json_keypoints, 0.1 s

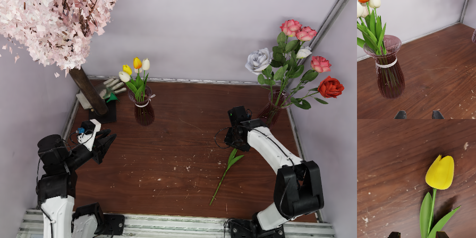R 334 -239 98, 26 -10 -96, -39 -92 -1, 29. L 250 245 291, 78 -57 -26, -59 -81 0, 25. Camera -91 4 959, 53 1 -85, 4 -100 1
{"right": {"points": [302.7, -227.0, 212.8, 343.4, -216.3, 97.8, 324.4, -261.0, 97.2]}, "left": {"points": [156.2, 313.2, 321.6, 236.5, 226.6, 290.8, 263.2, 263.1, 290.8]}}

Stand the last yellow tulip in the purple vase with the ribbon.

{"right": {"points": [292.8, -237.4, 213.3, 328.6, -226.6, 96.7, 308.1, -271.6, 96.7]}, "left": {"points": [158.1, 313.7, 319.6, 238.1, 226.8, 288.3, 265.2, 264.0, 287.9]}}
